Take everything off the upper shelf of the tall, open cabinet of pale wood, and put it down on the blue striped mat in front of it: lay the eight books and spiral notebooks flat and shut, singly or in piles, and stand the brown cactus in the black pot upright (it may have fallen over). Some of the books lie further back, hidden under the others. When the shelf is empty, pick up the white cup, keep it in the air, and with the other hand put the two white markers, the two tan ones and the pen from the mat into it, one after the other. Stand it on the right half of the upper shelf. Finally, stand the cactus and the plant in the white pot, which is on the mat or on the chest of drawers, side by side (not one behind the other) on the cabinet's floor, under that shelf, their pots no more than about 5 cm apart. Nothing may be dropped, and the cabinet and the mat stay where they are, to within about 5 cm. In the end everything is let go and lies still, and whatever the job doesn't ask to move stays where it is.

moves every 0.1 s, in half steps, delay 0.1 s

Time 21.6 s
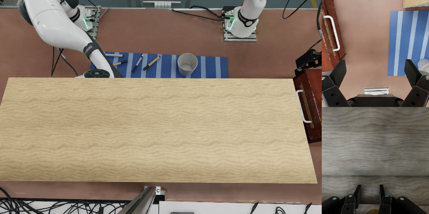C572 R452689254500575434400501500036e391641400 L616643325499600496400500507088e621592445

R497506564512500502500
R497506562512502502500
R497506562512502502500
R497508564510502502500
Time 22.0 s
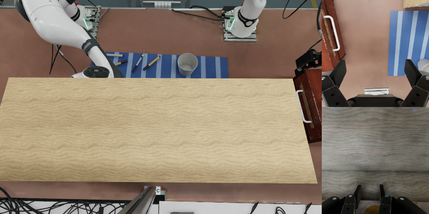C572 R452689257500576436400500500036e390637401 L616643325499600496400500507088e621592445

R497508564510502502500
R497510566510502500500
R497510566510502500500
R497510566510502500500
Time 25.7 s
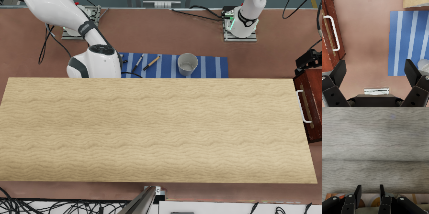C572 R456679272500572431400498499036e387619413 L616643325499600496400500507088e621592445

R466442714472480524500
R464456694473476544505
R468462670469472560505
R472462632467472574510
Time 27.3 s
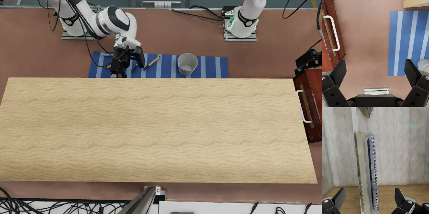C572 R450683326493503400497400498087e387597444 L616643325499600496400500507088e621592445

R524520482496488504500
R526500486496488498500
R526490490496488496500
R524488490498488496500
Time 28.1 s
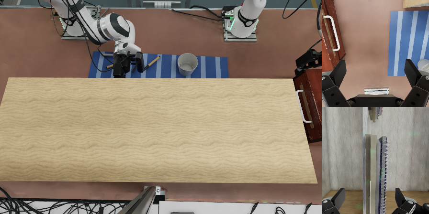C572 R452686324498499400501400501088e389599441 L616643325499600496400500507088e621592445

R506502500
hold
hold
hold
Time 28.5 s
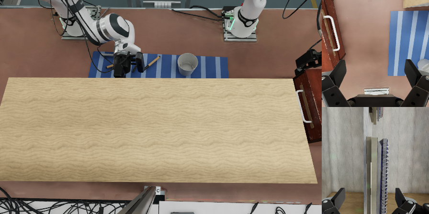C572 R452687323499500400500400500088e389599441 L616643325499600496400500507088e621592445

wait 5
R496498486
R498498470
R497498456
R499500446
R501506440
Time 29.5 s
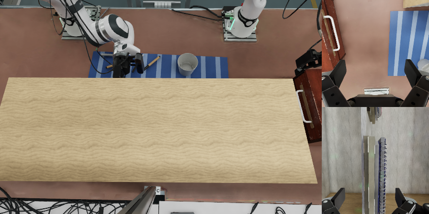C572 R452685320499500400500400500088e389599440 L616643325499600496400500507088e621592445

R503514434
R503518432
R503518430
R503518434
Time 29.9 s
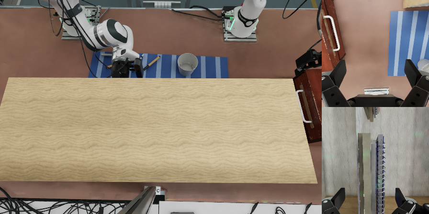C572 R452685313499500400500400500088e390601438 L616643325499600496400500507088e621592445

R503516436
R503516452
R504514468
R504508480500500502481
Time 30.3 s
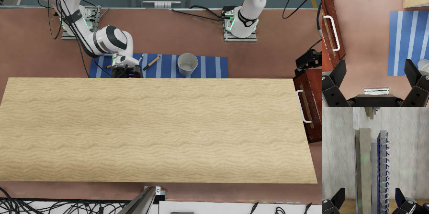C572 R452685306499500400499400500088e391603434 L616643325499600496400500507088e621592445

R504502488500500502481
R502498490500500502462
R502494490500500502477
R500496492502500504460
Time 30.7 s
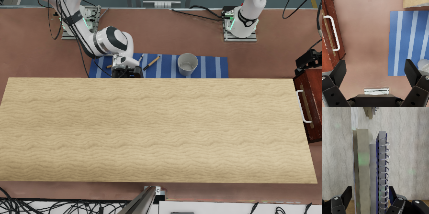C572 R452684305499500400499400500061e391604433 L616643325499600496400500507088e621592445

R500500492502500504460
R498502494502500504460
R496498494500500502460
R496498494500500502460
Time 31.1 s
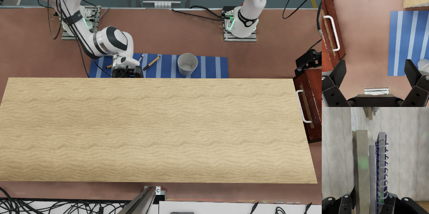C572 R453685305499500400499400500045e391604433 L616643325499600496400500507088e621592445

R496498494500500502460
R496498494
R496498494
R496498494
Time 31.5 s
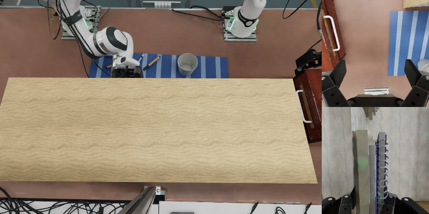C572 R453685305500500400499400500045e391604433 L616643325499600496400500507088e621592445

R496498494
R498498496
R498498496
hold
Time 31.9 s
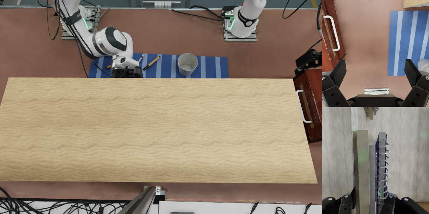C572 R452685304500500400500400500045e390603433 L616643325499600496400500507088e621592445

hold
R498480508
R500464518
R499460556
R499458594
R500458634
R496456664
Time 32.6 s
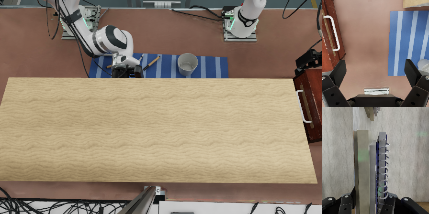C572 R453684307500502400500400498045e390602435 L616643325499600496400500507088e621592445

R492456680
R488456684494502498490
R474466678494502498490
R464476668496504498490
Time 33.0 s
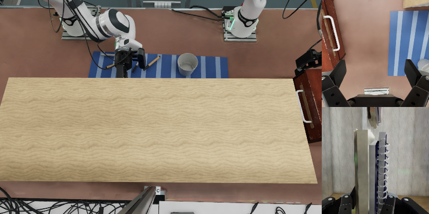C572 R455685328500504400501400496045e387597444 L616643325499600496400500507088e621592445

R435512629502504498490
R413550593510506496490
R395574555512506494490
R388576529514508492490
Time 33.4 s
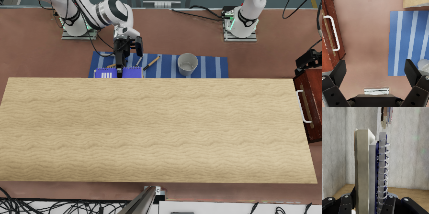C572 R449694346500510401503401490045e384594451 L616643325499600496400500507088e621592445

R392570513512508492490
R400570505512506492490
R408572501510504492490
R414578501510504492490
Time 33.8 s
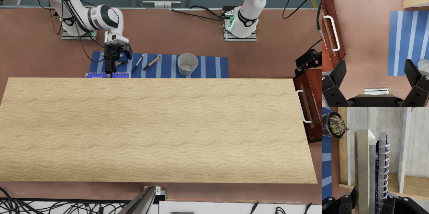C572 R433712349496524403502403476045e383594448 L616643325499600496400500507088e621592445

R416582499510504492490
R420584499510504492490
R438576497506502492490
R456568497502502492490
